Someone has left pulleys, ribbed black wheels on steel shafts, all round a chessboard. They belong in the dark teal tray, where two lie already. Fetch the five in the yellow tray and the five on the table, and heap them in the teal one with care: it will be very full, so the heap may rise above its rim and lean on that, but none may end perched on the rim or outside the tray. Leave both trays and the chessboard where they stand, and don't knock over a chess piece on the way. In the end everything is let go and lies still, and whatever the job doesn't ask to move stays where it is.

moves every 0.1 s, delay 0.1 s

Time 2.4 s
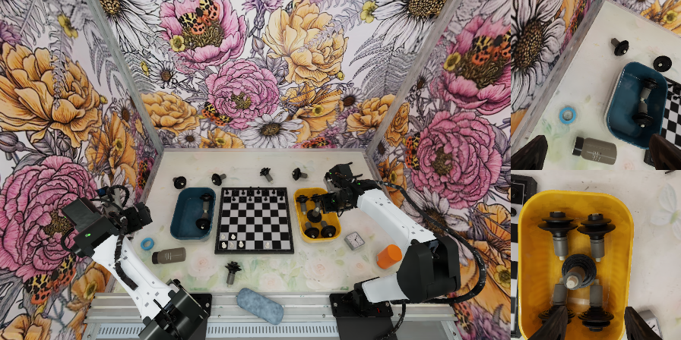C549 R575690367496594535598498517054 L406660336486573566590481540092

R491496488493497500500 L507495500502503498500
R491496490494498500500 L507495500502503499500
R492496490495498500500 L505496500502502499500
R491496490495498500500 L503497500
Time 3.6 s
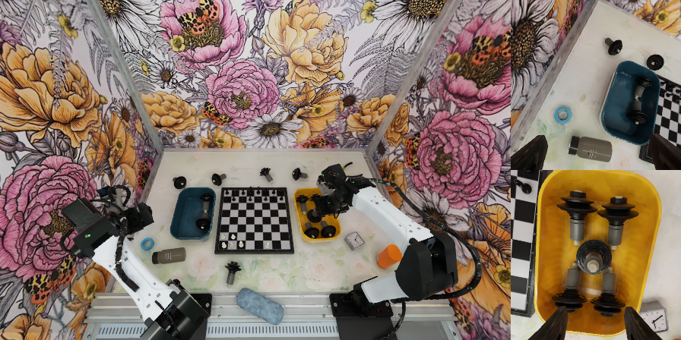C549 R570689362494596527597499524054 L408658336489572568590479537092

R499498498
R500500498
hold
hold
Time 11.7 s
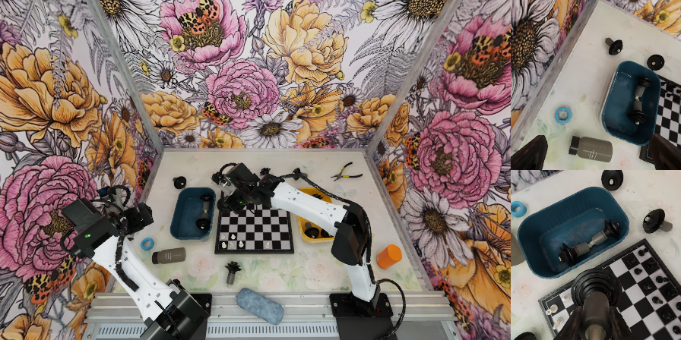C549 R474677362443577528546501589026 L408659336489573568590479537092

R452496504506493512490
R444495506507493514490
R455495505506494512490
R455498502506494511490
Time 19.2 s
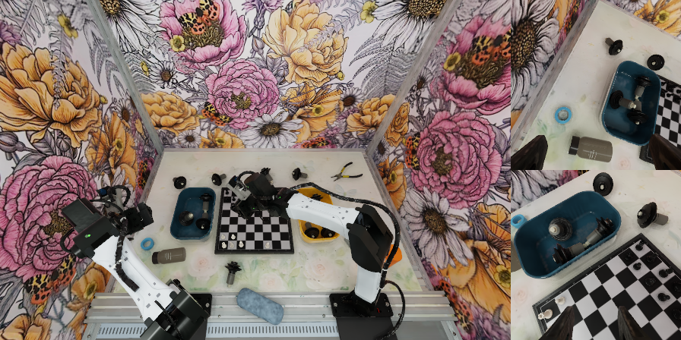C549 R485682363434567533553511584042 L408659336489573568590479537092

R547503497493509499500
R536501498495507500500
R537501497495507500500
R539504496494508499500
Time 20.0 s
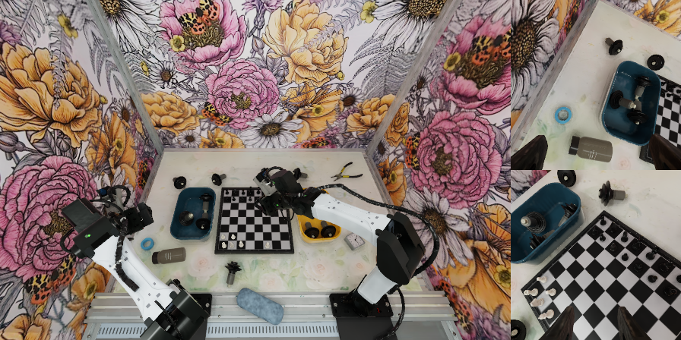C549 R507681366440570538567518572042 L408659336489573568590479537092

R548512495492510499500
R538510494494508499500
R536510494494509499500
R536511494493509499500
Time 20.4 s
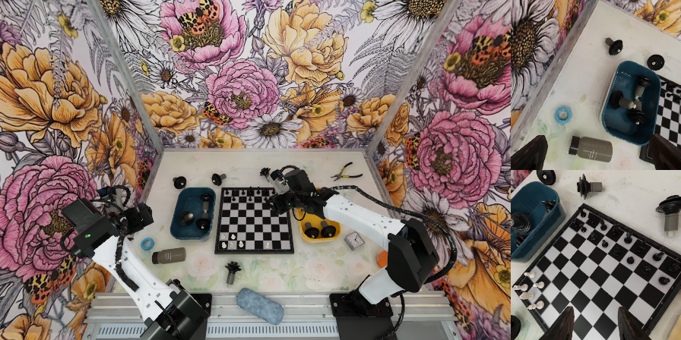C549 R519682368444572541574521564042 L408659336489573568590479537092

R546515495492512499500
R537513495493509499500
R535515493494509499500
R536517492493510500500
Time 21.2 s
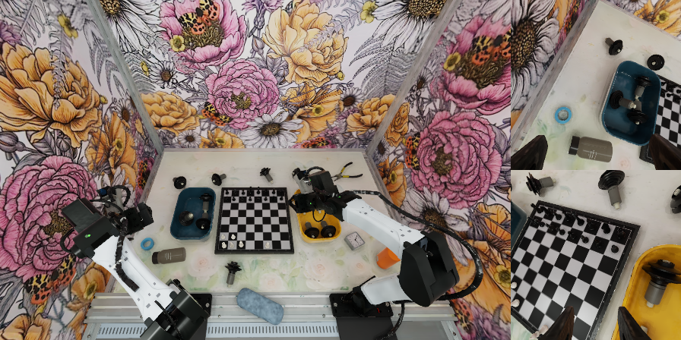C549 R542687370454576546587527542042 L408659336489573568590479537092

R539523494496511500500
R531518496497509500500
R522514498499507501500
R517514498500505501500
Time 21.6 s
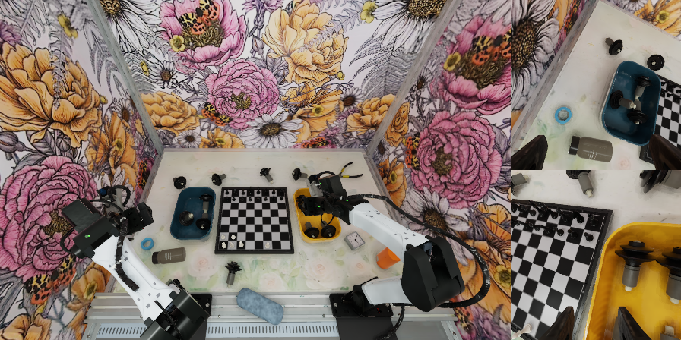C549 R552692370460578548591528531042 L408659336489573568590479537092

R518516497500505501500
R516515497500504501500
R512512497501503501500
R509509497501503501500
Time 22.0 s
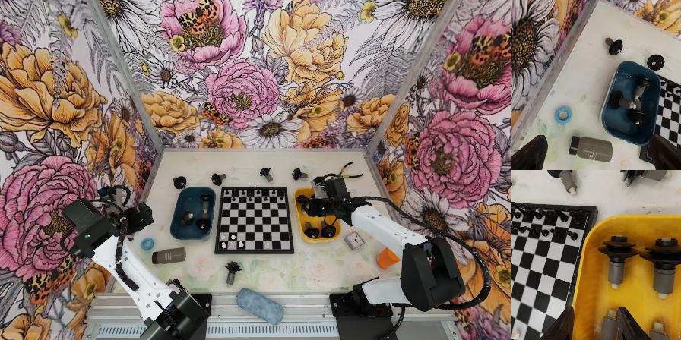C549 R558696371463579549593528525042 L408659336489573568590479537092

R508509497
R508508497501502501500
R509509496500502500500
R509510495500502500500
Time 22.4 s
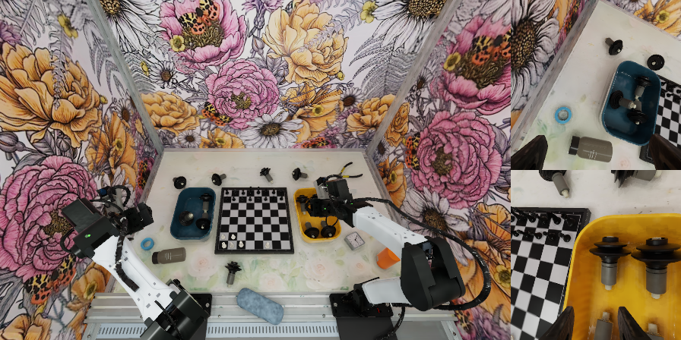C549 R560698371464578551593528523042 L408659336489573568590479537092

R506509495
R505508494
R503506495
R502506494
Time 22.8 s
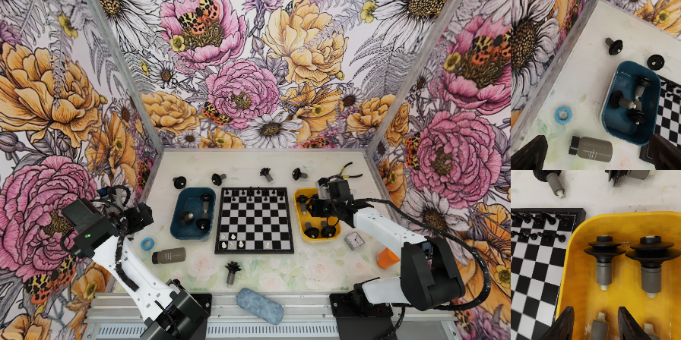C549 R561698372464578552593528522042 L408659336489573568590479537092

R502506494
R502506494
R502505495
R501502497
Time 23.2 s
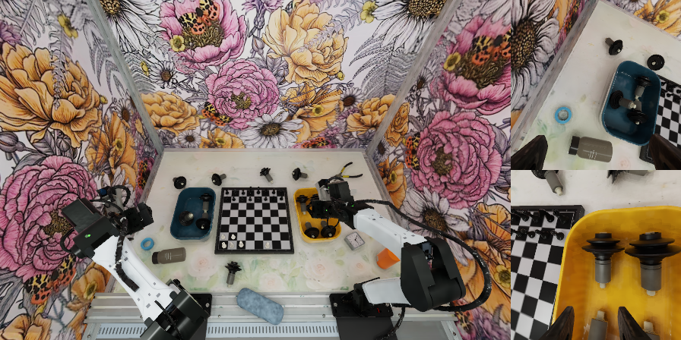C549 R562700370465578551594528521042 L408659336489573568590479537092

hold
hold
hold
hold
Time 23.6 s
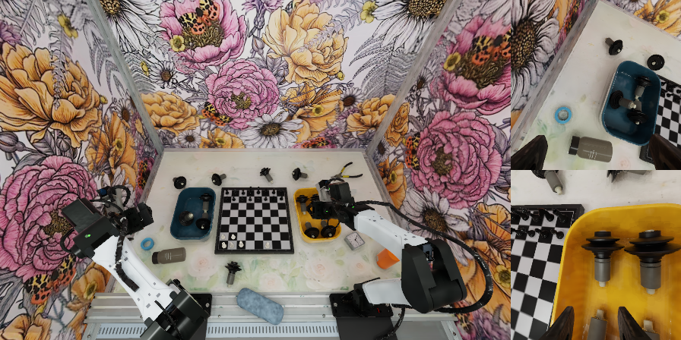C549 R562700370464578552593529521042 L408659336489573568590479537092

hold
R496509507
R493518514
R490530522
R488536526
R489526523
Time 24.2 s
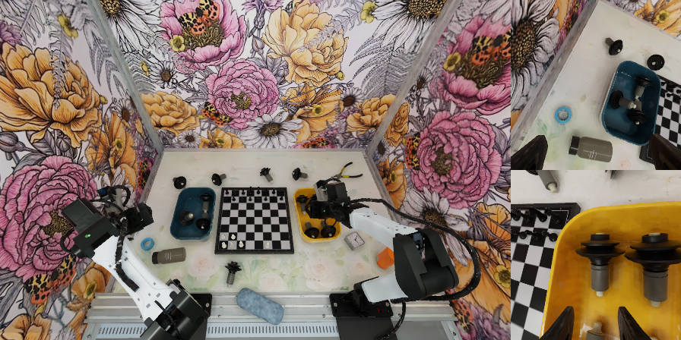C549 R561706374465579550594528521042 L408659336489573568590479537092

R489518522503500501500
R488512523505500501500
R489510520504500501500
R491509516
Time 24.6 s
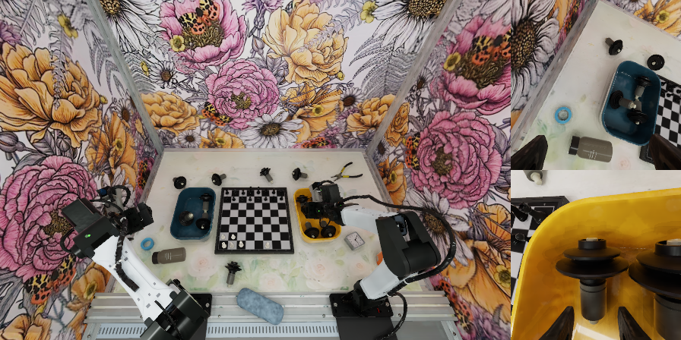C549 R559715378464579550593529521042 L408659336489573568590479537092

R493501513
R494497512
R494497510
R495498508
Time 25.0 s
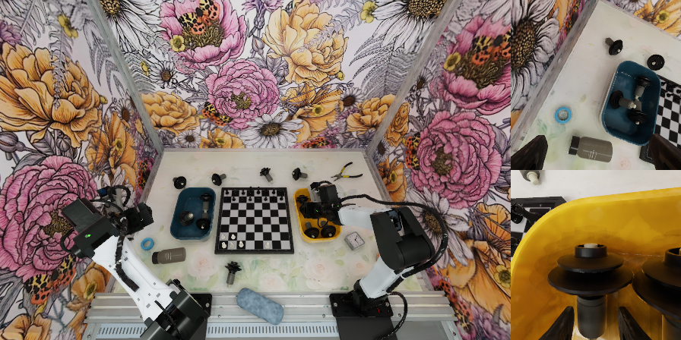C549 R558716380464578551593529522042 L408659336489573568590479537092

R495499508
R495499507
R496499506500500500460
R499499504500501500460
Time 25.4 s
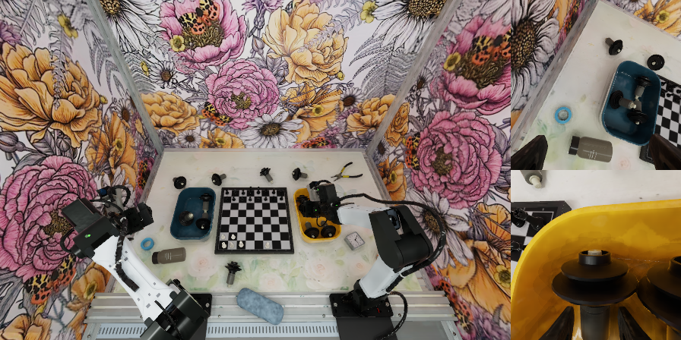C549 R557716381464578551593529522026 L408659336489573568590479537092

R500500502500501499475
R500500501500500499475
R500500501500500499475
R502493499
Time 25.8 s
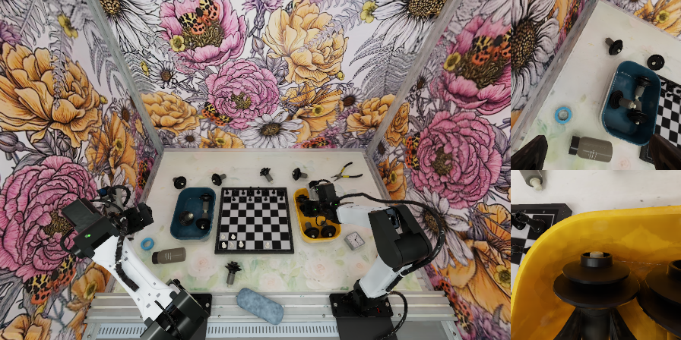C549 R557716381464578551593529522026 L408659336489573568590479537092

R503486498
R503475496
R503464494
R499450493
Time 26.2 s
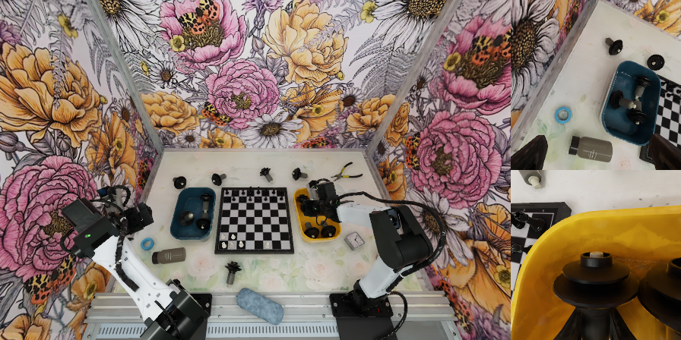C549 R557714381465579550594528521026 L408659336489573568590479537092

R496443494503498501490
R497458494
R499477493
R501494491
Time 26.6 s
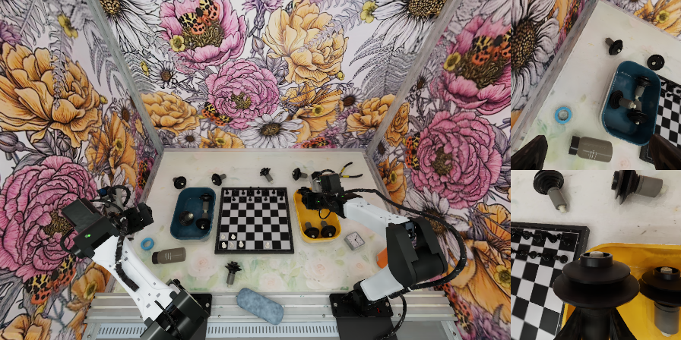C549 R556700381464577553593528522026 L408659336489573568590479537092

R501497492
R500495496
R499493498
R499492499
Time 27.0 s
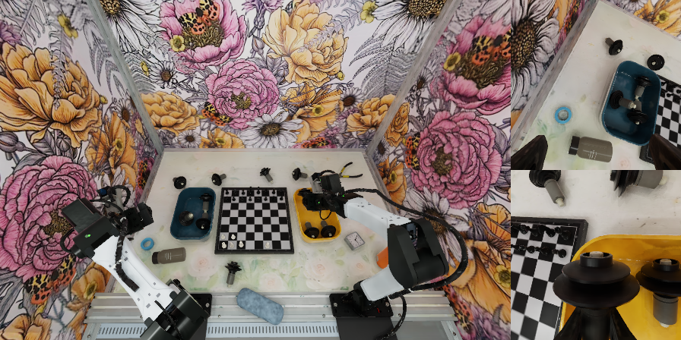C549 R557701379465579550594528521026 L408659336489573568590479537092

R499492499
R498494500
R498498500
hold
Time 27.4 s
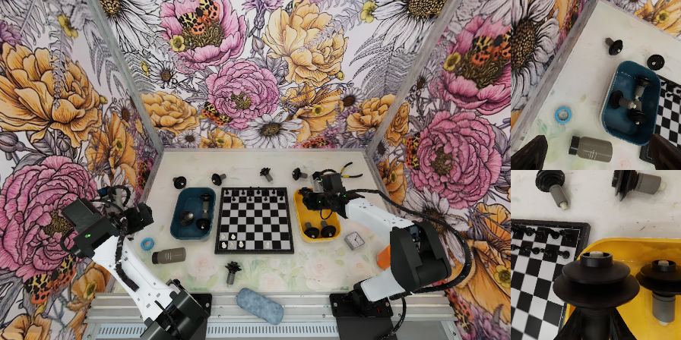C549 R557698379464578551593528522026 L408659336489573568590479537092

hold
hold
hold
R490490498499498500490
R480478497499495501490
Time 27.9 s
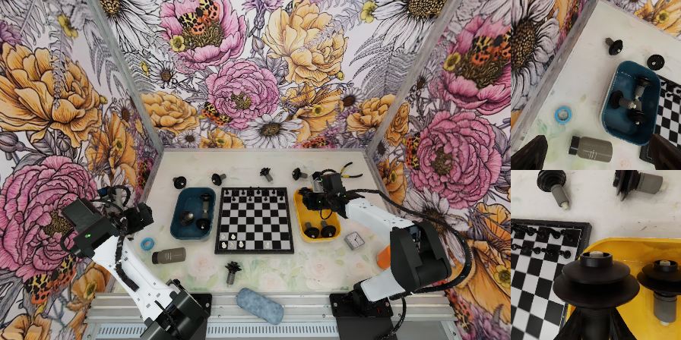C549 R556698379463578551593529523026 L408659336489573568590479537092

R468473496499495502490
R462473497498496504490
R460480495496498505490
R475491496495501504490
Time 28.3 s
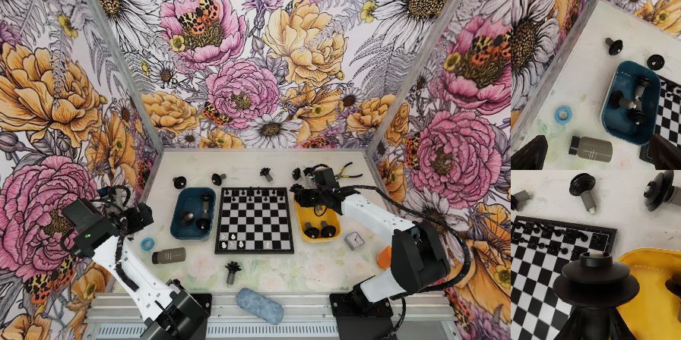C549 R543689377456576548590532531026 L408659336489573568590479537092

R474499497493504505490
R470504496490506506490
R462502498489508508490
R469500500492507507490
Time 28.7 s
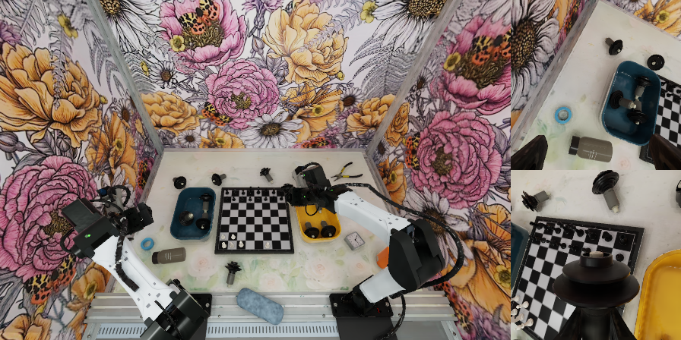C549 R535688375453576544588538529026 L408659336489573568590479537092

R470499501491510508490
R467499501490512510490
R462498503489513511490
R457498501488513511490
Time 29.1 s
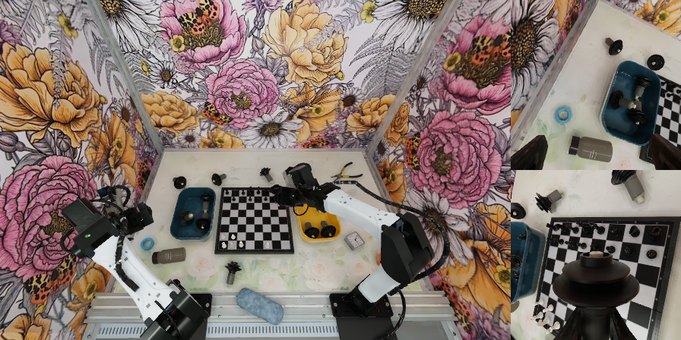C549 R523687373449576540586547520026 L408659336489573568590479537092

R456497503488514512490
R459497504489515511490
R460498504488515511490
R458498504487516511490
